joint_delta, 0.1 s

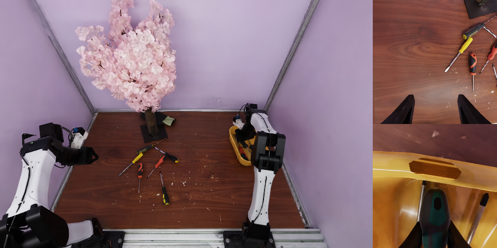R joints -9 137 116 -60 -4 -28, 492 -369 23, 13 6 -99, 33 -94 -2, 28. L joints 22 75 70 -66 17 18, 274 363 191, 42 -16 -89, -1 -98 18, 55. Camera -125 -54 860, 66 0 -75, 0 -100 0

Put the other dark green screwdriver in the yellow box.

R500500500499499499472 L500500500500500500501
